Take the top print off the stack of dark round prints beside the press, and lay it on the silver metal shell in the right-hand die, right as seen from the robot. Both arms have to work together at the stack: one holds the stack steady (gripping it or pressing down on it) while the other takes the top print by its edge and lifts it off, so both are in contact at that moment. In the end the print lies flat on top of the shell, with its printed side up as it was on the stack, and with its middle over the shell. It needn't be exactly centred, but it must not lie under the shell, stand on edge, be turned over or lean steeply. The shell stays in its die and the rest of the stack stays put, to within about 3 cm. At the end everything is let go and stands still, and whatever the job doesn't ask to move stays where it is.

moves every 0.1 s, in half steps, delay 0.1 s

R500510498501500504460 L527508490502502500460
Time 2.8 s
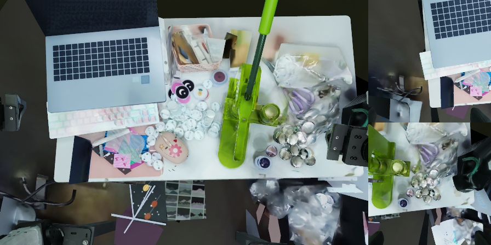C575 R580662284503590543599501489094 L400659303503588548600501492094

R497518496499500508460 L554514478506502499460
R497520496499502508460 L557512476508502499460
R493518495502500512460 L559502474514498500460
R491518495504500516468 L557498478518494500460
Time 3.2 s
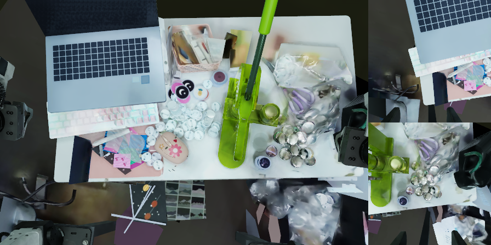C575 R580666284502592540599503488037 L409664299506588546599500486037

R491524493504502518487 L567508475516494500473
R489514495506500515500 L550504483514492498490
R488514498508498515500 L548502485516488498500
R488514498508498517500 L550504485516488498500
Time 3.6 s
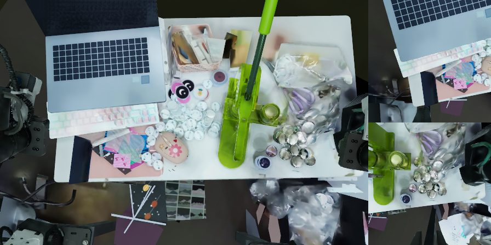C575 R580671283496592538598510486015 L420666294508587550598502482000

R487522496507498519500 L565508477518490498500
R488514498508498515500 L546502483516488496500
R486514498508496515500 L545500488518486496500
R486514498508496517500 L549502487518484496500
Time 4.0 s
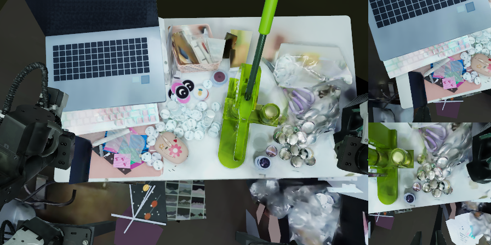C575 R579676282490592538597517484015 L432669289509585552598503479000

R485520496507498519500 L564508481518488496500
R487516496506498517500 L547502487516488496500
R485514496508496517500 L543504492518484496500
R485514496508496517500 L549508491518484496500
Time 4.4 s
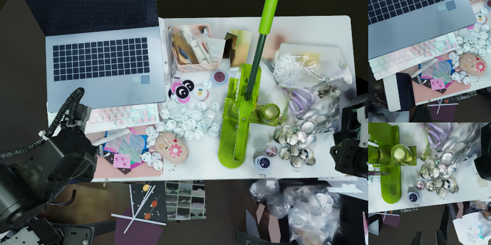C575 R579681280484591537595524482015 L442671285511582556597504477000

R483520496509496519500 L567518485516488498500
R484514498508496515500 L551512491514488496500
R486514498508496515500 L550510493514486496500
R486514498508496517500 L553510491516488496500
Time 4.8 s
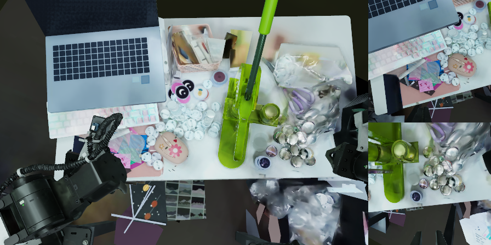C575 R578685279478590537593531481015 L453674280511580560597505475000

R485520494507498519500 L567516485518490496500
R485514496506498517500 L555512490516490496500
R484514498506496517500 L552512493516490496500
R484516498507496519500 L555512490516490496500
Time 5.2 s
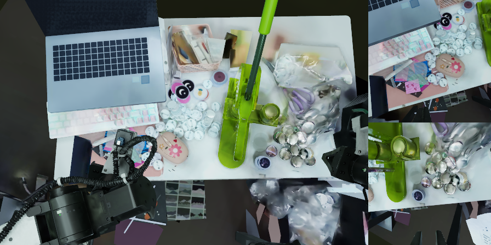C575 R578690278473589537591537480015 L464678276512577563597505474000

R483524496507498521500 L567516485518492496500
R483520496505498520500 L557508488516494496500
R484520498505498520500 L559504492517492492500
R484520500505496522500 L563500491517492490500
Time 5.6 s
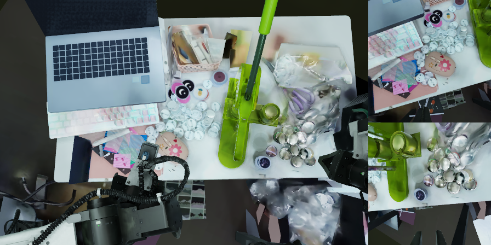C575 R577694277468587537588542479015 L473683272512575565596508473000

R484528498503498524500 L577502487519494489500
R484524498503498522500 L565496489517496492500
R482522499505498522500 L565498491517494492500
R482522499505498522500 L567498491517494490500
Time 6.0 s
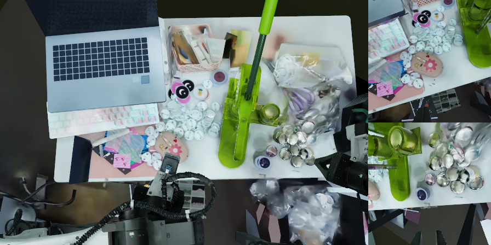C575 R576699276462584538585548478015 L484688268512572568596509473000

R481528497503498524500 L579506485519496491500
R482522499503498522500 L563504489517496492500
R482520499505498522500 L561506489517496492500
R480520501505498522500 L565506491517496492500
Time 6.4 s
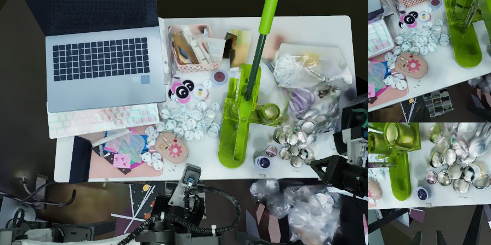C575 R575703276456582537581554477015 L494693264514569571595510472000

R480526499504500526500 L577512485519498491500
R480520499503498524500 L563512489515498494500
R480520499503500524500 L561514489515498494500
R478518499505500523500 L563514491517498494500
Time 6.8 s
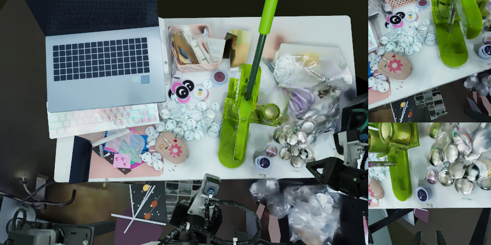C575 R574708275451579537577559477015 L504698261516566573595510470000

R475524497504500526500 L575520488519500493500
R478518499503500524500 L561518489518500496500
R476516501505500523500 L560522496518500496500
R474516504505502523500 L565520503517498494500
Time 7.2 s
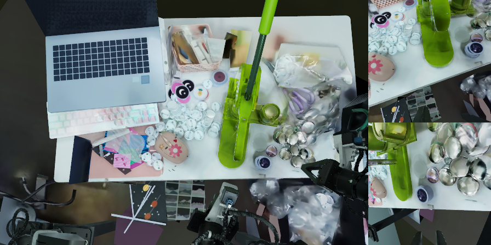C575 R572713275445575537573564476015 L514704258518563575594511469000

R472520500504502526500 L577526503519500493500
R476516501503502524500 L563522503518500496500
R474514504503502524500 L558524514518502498500
R472514504504502526500 L560522528518502500500
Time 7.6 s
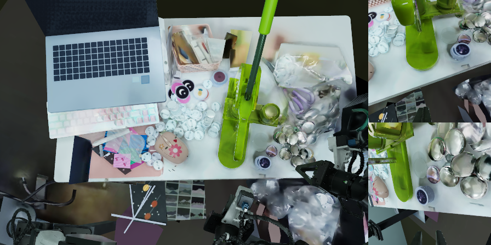C575 R570718275441571537568569476015 L524711257519560578595510469000

R468518502502502528500 L572526540520504497500
R470512502502502526500 L558520538518502500500
R468512502503502524500 L546520558518502501500
R468510504504504526500 L544512569518502501500
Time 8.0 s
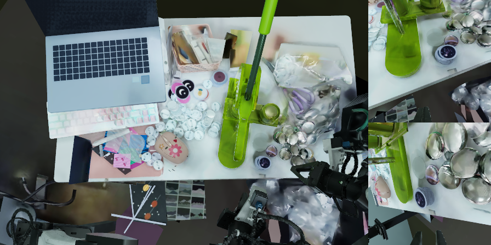C575 R568722275436567537563574475015 L533717260523557579594510466000

R466512503502504526500 L545510575518502500500
R468510502500504526500 L542512571518502500500
R472502504501502522500 L531506548514500500500
R474498504501502520500 L528500539514500500500
